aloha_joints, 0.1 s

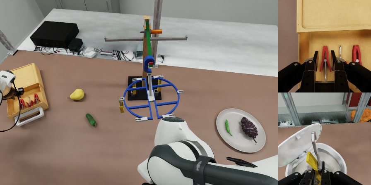R joints 25 14 33 -127 34 112 -138, 108 -73 166, -71 4 -71, 6 100 0, 12. L joints -14 24 36 -138 7 180 -25, 529 793 80, 27 34 -90, 60 -79 -12, 28. Camera 147 -15 839, 56 9 -82, 15 -99 0
[-0.236, 0.420, 0.637, -2.409, 0.126, 3.145, -0.443, 0.32, 0.433, 0.245, 0.582, -2.218, 0.591, 1.961, -2.414, 0.14]

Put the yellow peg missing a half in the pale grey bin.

[-0.236, 0.420, 0.637, -2.409, 0.126, 3.145, -0.443, 0.32, 0.433, 0.239, 0.580, -2.220, 0.594, 1.955, -2.414, 0.00]
